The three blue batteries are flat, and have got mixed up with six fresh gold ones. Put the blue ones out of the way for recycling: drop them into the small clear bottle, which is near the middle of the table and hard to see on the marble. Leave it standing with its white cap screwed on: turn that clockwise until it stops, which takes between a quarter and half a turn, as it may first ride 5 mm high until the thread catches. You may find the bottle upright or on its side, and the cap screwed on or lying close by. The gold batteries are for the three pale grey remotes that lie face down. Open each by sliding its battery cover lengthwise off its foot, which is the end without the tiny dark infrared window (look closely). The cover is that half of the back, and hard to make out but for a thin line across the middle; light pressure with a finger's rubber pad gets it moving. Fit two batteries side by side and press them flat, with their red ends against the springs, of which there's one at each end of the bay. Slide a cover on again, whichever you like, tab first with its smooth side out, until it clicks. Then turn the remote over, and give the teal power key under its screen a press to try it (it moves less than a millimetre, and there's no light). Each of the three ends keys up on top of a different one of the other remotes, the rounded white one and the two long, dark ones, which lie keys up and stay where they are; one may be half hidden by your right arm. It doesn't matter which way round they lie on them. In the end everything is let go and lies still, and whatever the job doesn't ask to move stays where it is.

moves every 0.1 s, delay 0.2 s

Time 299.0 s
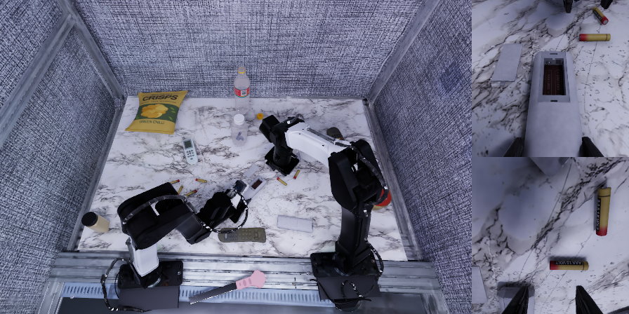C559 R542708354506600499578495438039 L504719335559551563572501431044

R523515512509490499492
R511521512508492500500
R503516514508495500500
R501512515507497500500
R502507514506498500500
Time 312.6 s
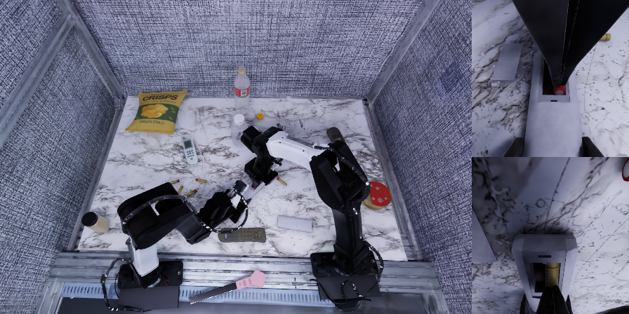C559 R514714345486597483572498431000 L504719335559551562572501431045

R500497500
hold
hold
hold
hold
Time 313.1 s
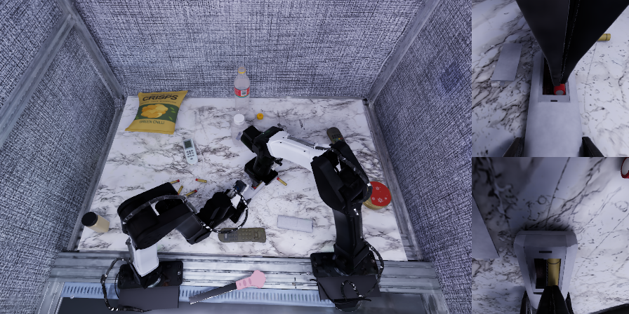C559 R514713345485597483572499431000 L504719335559551562572501431045

R501502500
R501503500
R501504501
R501505501
R503508501500500499500
R505511500499500498500
R506513499499500497500
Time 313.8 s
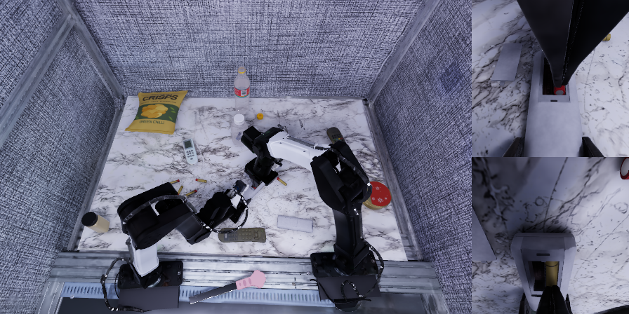C559 R515714344485597483572499431000 L504719335559551562572501431045

R509517498498500495500
R511521497497500494500
R514524496497500492500
R515527495496499491500
R516529495496499491500
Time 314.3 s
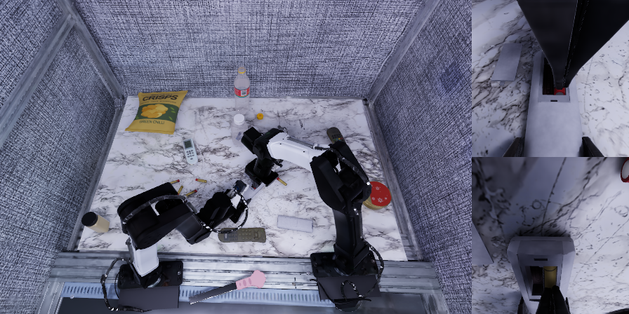C559 R515715344486598483572499431000 L504719335559551562572501431045

R516529495496500491500
R516529495496500491500
R516529495496500491500
R516529495496500491500
R516528495496500491500
R516528495496499491500
R516528495496499491500
R516529495496500491500
R513520495496500492500
R511512496497500493500
R507499498498500496500
R503485499499500498500
R507480501500490499500
R510476504501480500500
R515479507502467501500
R521485509502458500500
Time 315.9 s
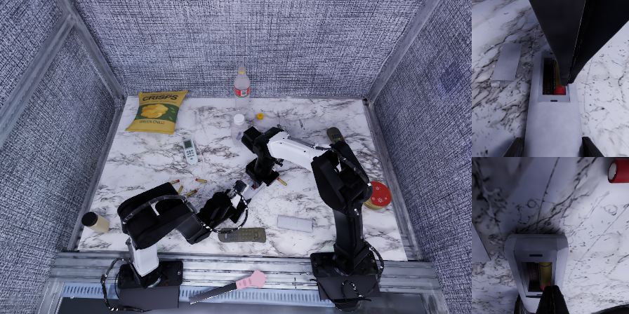C559 R516713344488598483575498434000 L504719335559551562572501431044

R527490510501453499500
R529494510501450498500
R528497509501448498525
R528499508500447498525
R528500509500447498516
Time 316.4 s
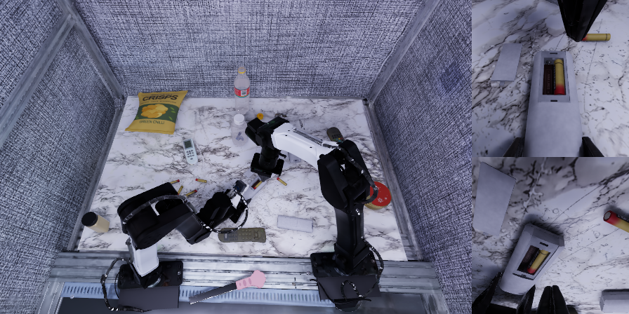C559 R523706347496599484598501482008 L504719335559551562572501431044

R528499511500447498500
R528499512500447498500
R527498512501447498500
R524505511501451499500
R523513510500455499500
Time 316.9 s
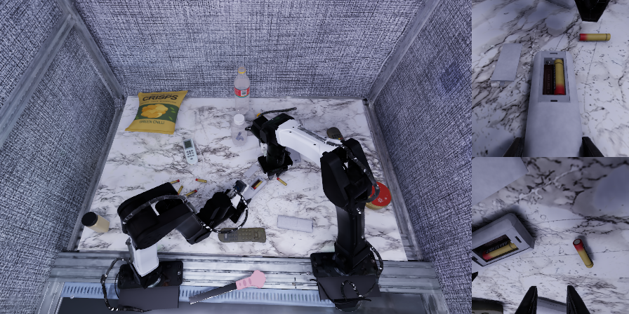C559 R531706350506599487593499537024 L504719335559551562572501431044

R516521508500468500500
R508527508501480501500
R502524508501490501500
R500520508501495501500
R499515507500497501500
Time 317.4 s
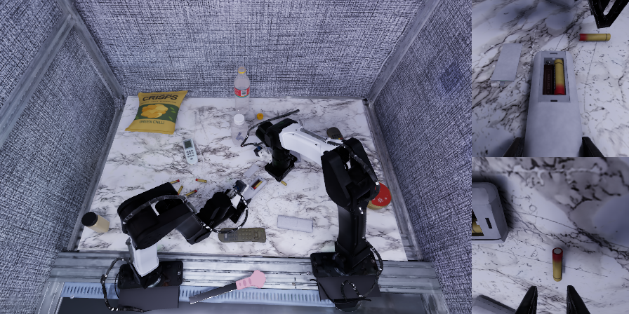C559 R538712351512599491569498573024 L504719335559551562572501431044

R501513504
R502512502
R503512501497499499500
R503511500497499499500
R503511500497499499500
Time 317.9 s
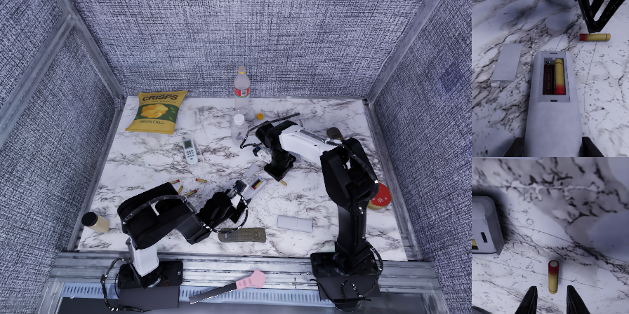C559 R537713353511599495567496574024 L504719335559551562572501431044

R503510499497500499500
R502507499
R501503499
hold
hold
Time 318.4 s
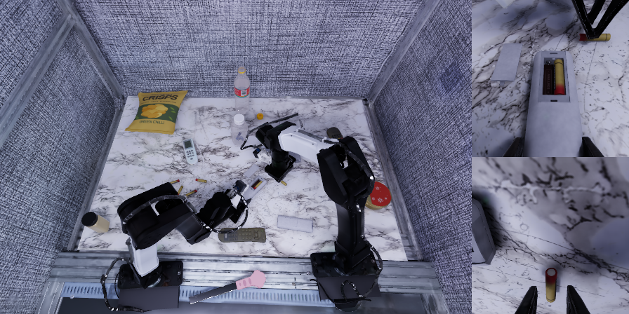C559 R538716353512599493567497574024 L504719335559551562572501431044

hold
R500502499
R500504499
R500506499
R500507500
R500508500
R500508501
R499506501
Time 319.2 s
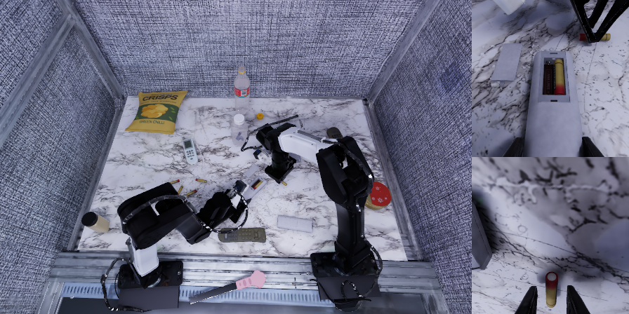C559 R538718353513599492567497574024 L504719335559551562572501431044

R499503501
hold
hold
hold
R500500500500500501476
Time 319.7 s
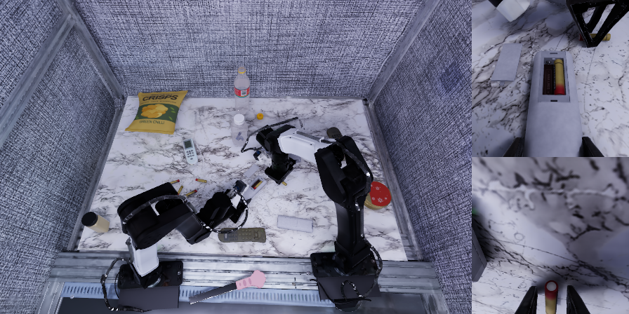C559 R538719353512599492567497574024 L504719335559551562572501431044

R500500500500500500476
R499500500500500500491
R499500500500500500492
R499500500500500500492
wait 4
R500491500
R500483500
R495468500502511501492
R490455500505521501492
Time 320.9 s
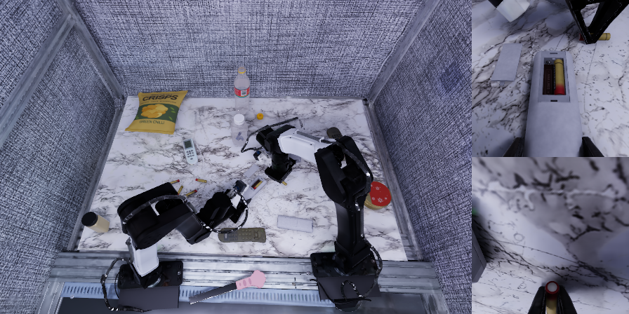C559 R538719353513599492567497574009 L504719335559551562572501431044

R483458499508536502492
R479464497511547503492
R475473495512554503492
R473478496513558503492
R473479499514560503492
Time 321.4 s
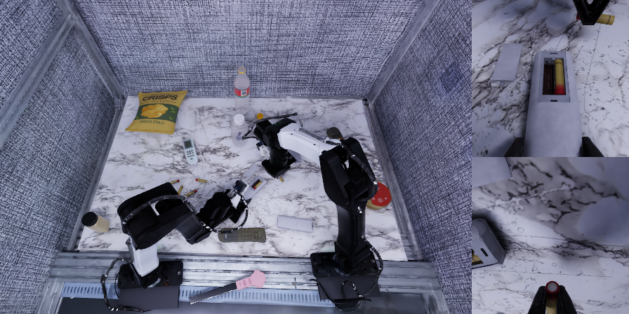C559 R535711353511599494587493549009 L504719335559551562572501431044

R471478503517561504492
R470476505518562505492
R471476507519563504492
R473478508519559503492
R476482508519556503492
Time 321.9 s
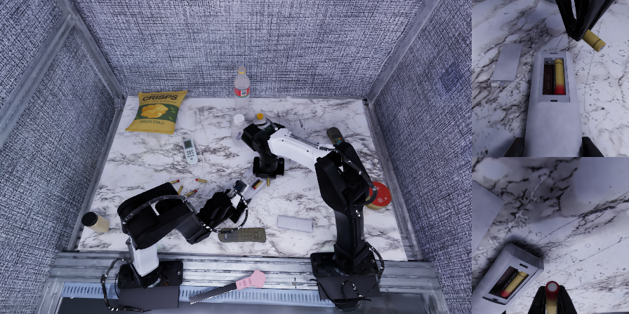C559 R525709350510599498598490482009 L504719335559551562572501431044

R482495505514541502492
R488507503511527501492
R493513505508516500492
R498518505506509499492
R500513505504505498492
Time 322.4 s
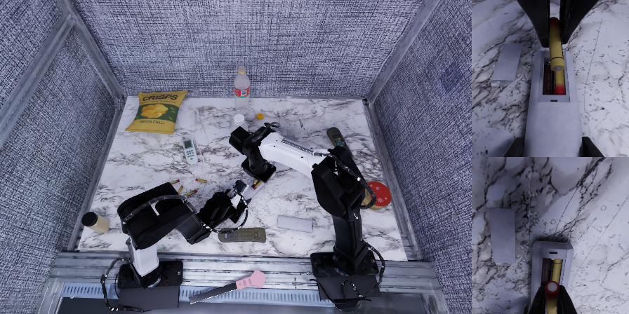C559 R517708349509599507576497435009 L504719335559551562572501431044

R500506505504503499492
R499500505505502499492
R500498504504501499492
R502498503504501498492
R502498503504501498492
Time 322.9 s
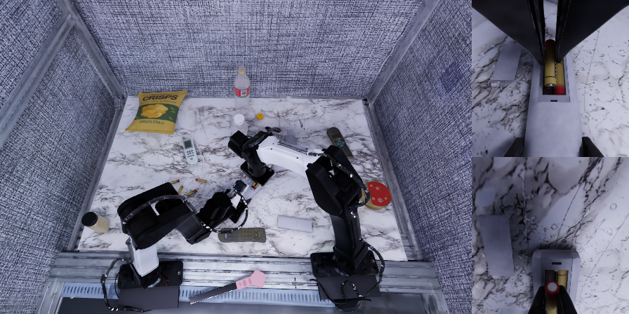C559 R516712350509599507572498431009 L504719335559551562572501431044

R502498502503501498492
R500497501
R500497501
R500497501
R500498501
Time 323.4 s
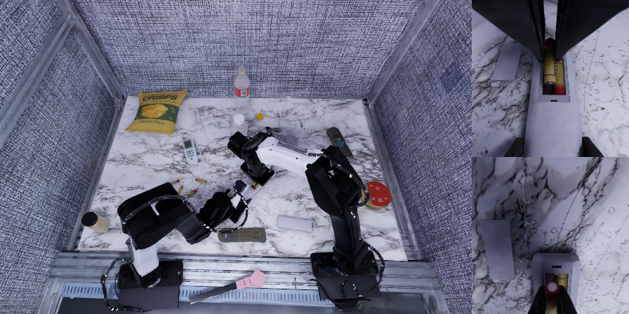C559 R517712350511599510572499430009 L504719335559551562572501431044

R499498500
R499498500
R499498500
R499498500
R499498500
R499498500
R499498500
R499498500
hold
R499498500
hold
R499498500
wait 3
R500501500
R500504500
R499506500
R498508499
R497509498
R496510497
R498510497
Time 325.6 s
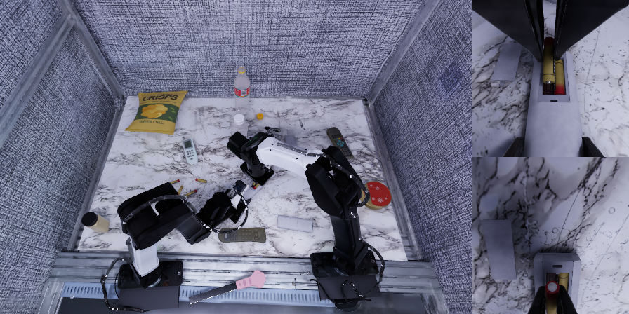C559 R516712350511599511572499430009 L504719335559551562572501431044

R500510497
R501510498
R502510498
R502510498
R502510498
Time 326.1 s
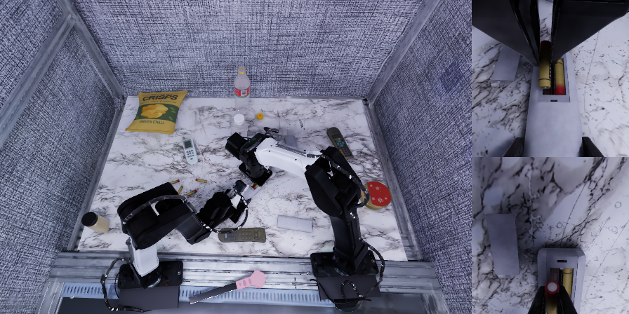C559 R515712350511599511572500430009 L504719335559551562572501431044

R502509498
R502508498
R501506499
R501505499
R501504499
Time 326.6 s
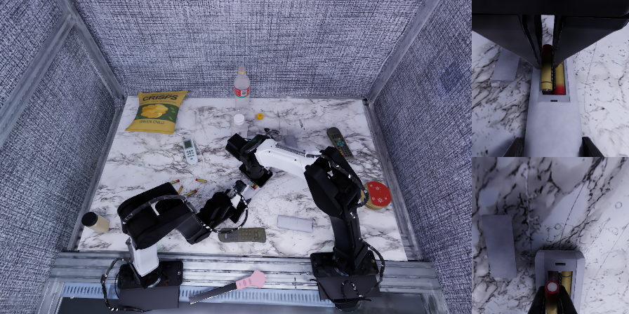C559 R515713350511599511572500430009 L504719335559551562572501431044

R501503499
hold
hold
hold
hold
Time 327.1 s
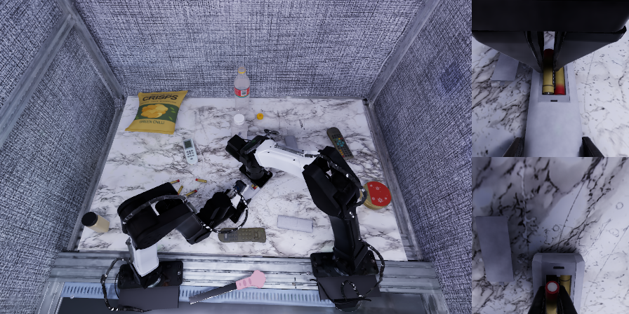C559 R516715350511599511572499430009 L504719335559551562572501431044

R500500500500500500514
R500500500500500500510
R500500500500500500507
hold
hold
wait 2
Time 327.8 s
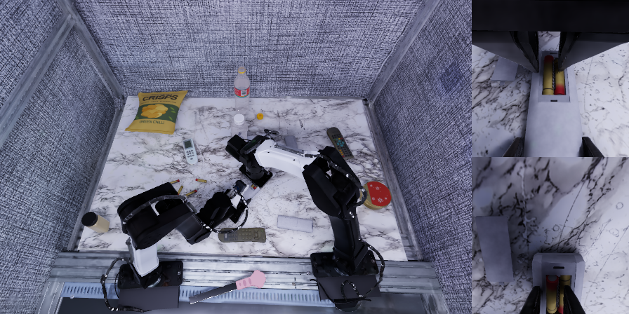C559 R516715350511599511572499430019 L504719335559551562572501431044

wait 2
R500493501
R499487502
R502491503500500500481
R504496506500499501481
R504498505
R503498504
R502497504
R502497504
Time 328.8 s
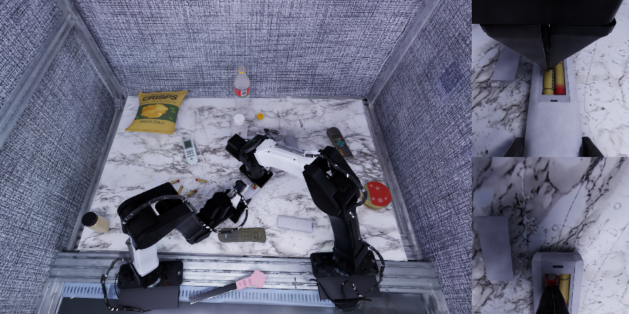C559 R516714350512599510572499430000 L504719335559551562572501431044

R502497503
R502497503
R502497503
R501497502
R500497501
R499497500
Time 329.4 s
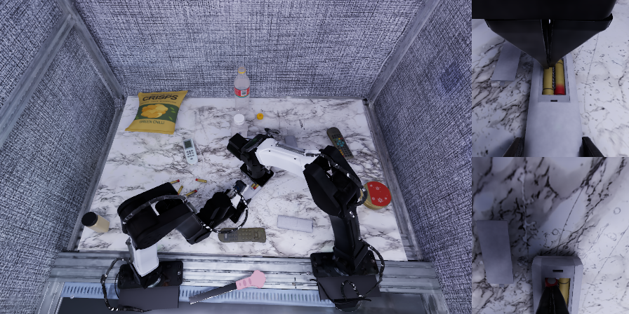C559 R516714350511599510572499431000 L504719335559551562572501431044

R499497500
R499497500
R499497500
R499497500
R499497500
R499497501
R499497500
R500498500
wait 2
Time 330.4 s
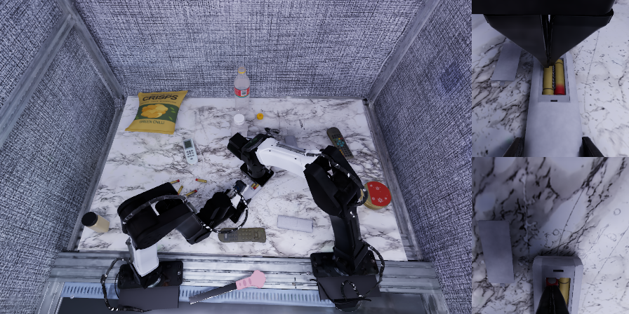C559 R516714350511599510572499431000 L504719335559551562572501431044

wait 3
R500502500
R499503500
R499505500
R499506500
R499509498
R500512497498501499500
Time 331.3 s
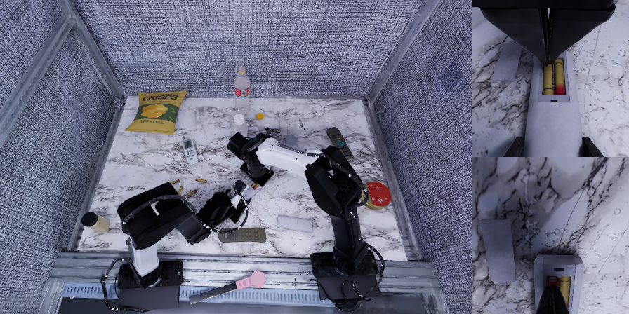C559 R516714350511599511572500431000 L504719335559551562572501431044

R500515496497501499500
R500518496496501498500
R501522494495500498500
R501526493495500497500
R502529492494500497500
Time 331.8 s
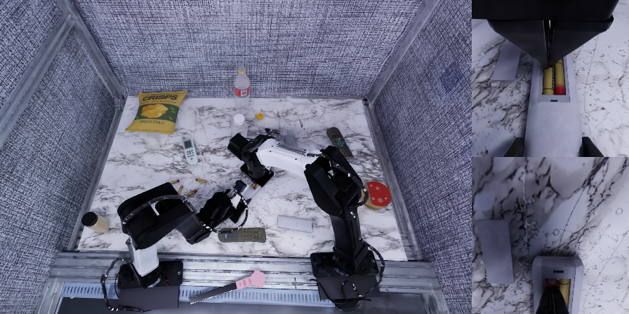C559 R516714350510599510572500431000 L504719335559551562572501431044

R503531491493501496500
R504530491493501496500
R504527491494501496500
R504527491494501496500
R504527492494501496500
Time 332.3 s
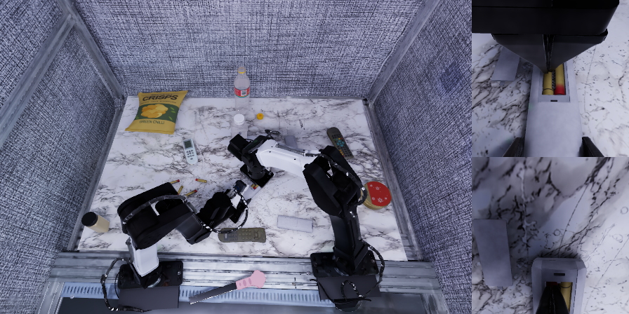C559 R516716350510599510572500431000 L504719335559551562572501431044

R504527492494501496500
R504527492494501496500
R504527492494501496500
R504527492494501496500
R503520493495501497500
R502513494496500497500
R501500497498500499500
R500487499499500500500
R498486495493500506500
R496486491486500512500
R493488488480500518500
R493491485476500521500
R491497485481499517500
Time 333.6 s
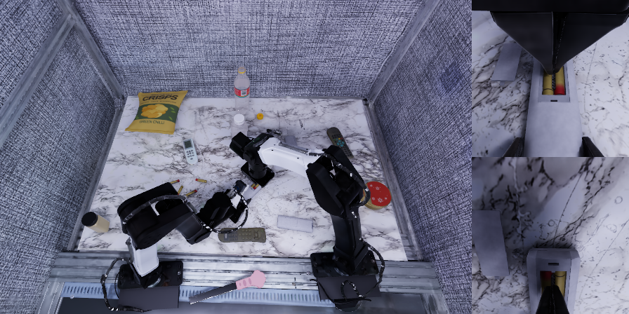C559 R516714348504600502572499430000 L504719335559551563572501431044

R490501487487498513500
R492502490492497508500
R494503492495497504500
R496502495497498502500
R497502497
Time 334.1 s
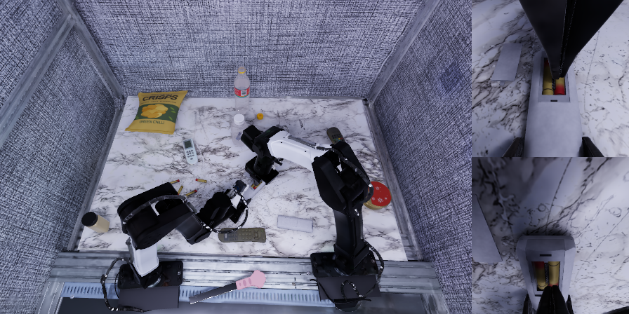C559 R515713345486598485571499430000 L504719335559551563572501431044

R498502498
R499502498
R499503499
R499503499
R500503499
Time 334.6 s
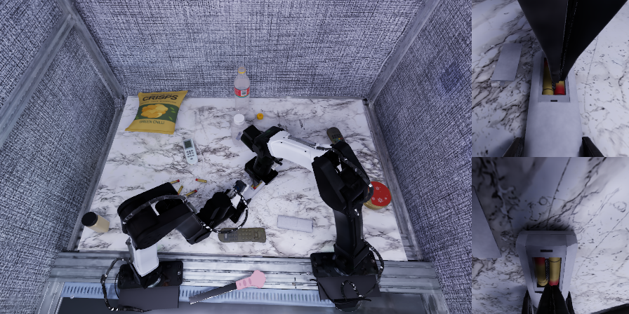C559 R514713345485598484572500430000 L504719335559551563572501431044

R500503500
R500503500
R500502500
hold
hold
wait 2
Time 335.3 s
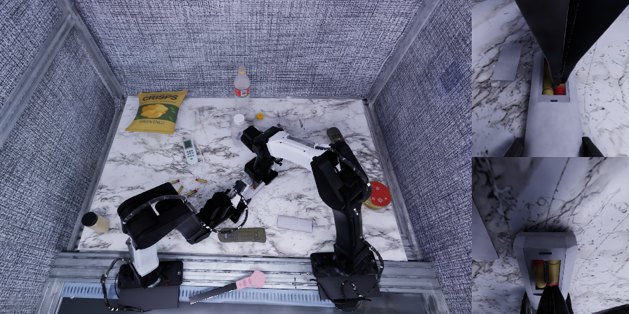C559 R514713345485598483572499431000 L504719335559551563572501431044

hold
R500502500
R500504500
R500505500
R500506501
R502509500
R503512500500500499500
R505516499500500497500
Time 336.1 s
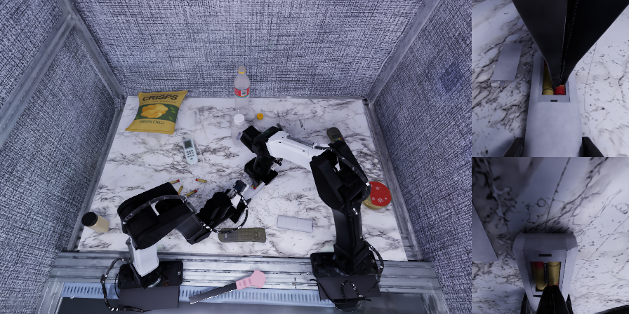C559 R514714345486598483572498431000 L504719335559551563572501431044

R506519498500499496500
R508520498500499496500
R510523498500500495500
R511527498500500494500
R513531497499499493500
R513530497499499493500
R513530498500500493500
R512530497499499493500
R512530497499499493500
R512530497499499493500
R512530497499499493500
R513530497499500493500
R513530498499500493500
R511522498500500494500
R508513498500499495500
R505500498500500497500
R503487499500500499500
R502480512503500497500
R500475525506500496500
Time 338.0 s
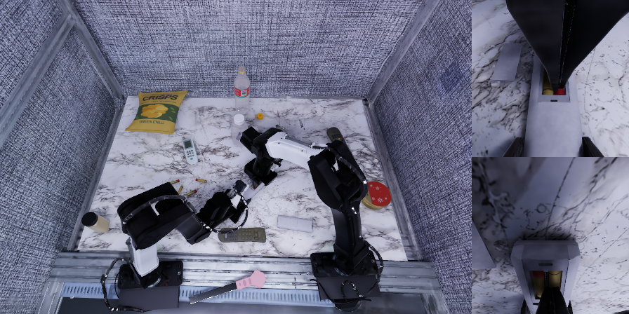C559 R514715345486597482572498431000 L504719335559551563572501431045

R501479546512500492500
R509490557514501486500
R515506552512501484500
R517515542510501485500
R516521522506500489540
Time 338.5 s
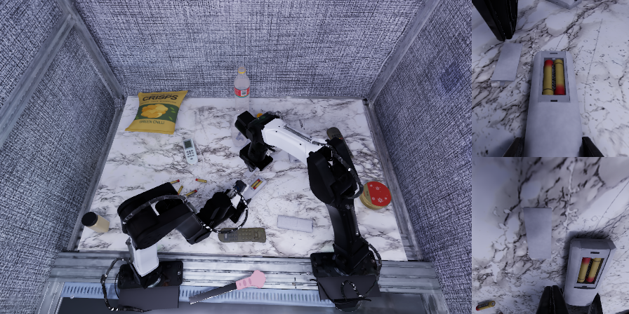C559 R511707359490599494572503431000 L504719335559551563572501431045

R512522512504500492540
R508515508504500496526
R506511506504500497500
R506508505503500497500
R505505505503500498500
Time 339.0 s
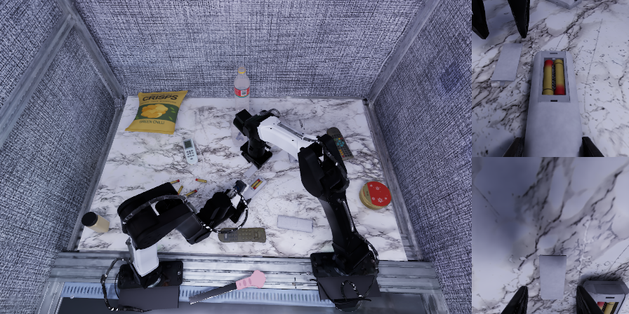C559 R514713366499600498572499430041 L504719335559551563572501431045

R505504505502500498500
R505505504502501498500
R505504503
R504503502
R503501502
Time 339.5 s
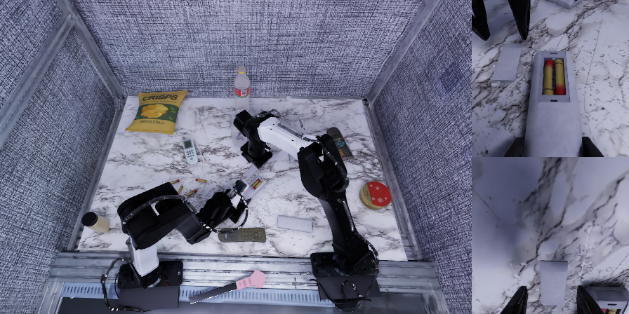C559 R515715367501600500572500431041 L504719335559551563572501431045

hold
hold
hold
hold
hold
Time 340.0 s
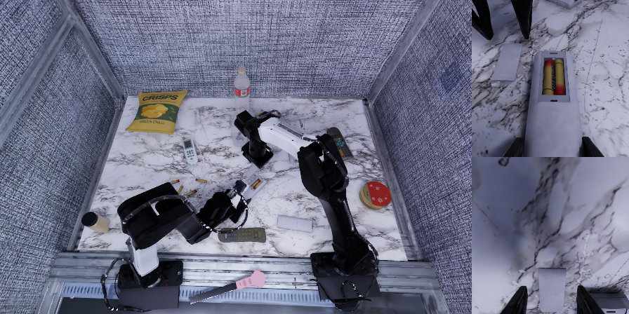C559 R515715368501600501572499430041 L504719335559551563572501431045

R500503500
R500506500499500499500
R499509501
R499511501
R499511502
R499509502
R499506501
R499504501
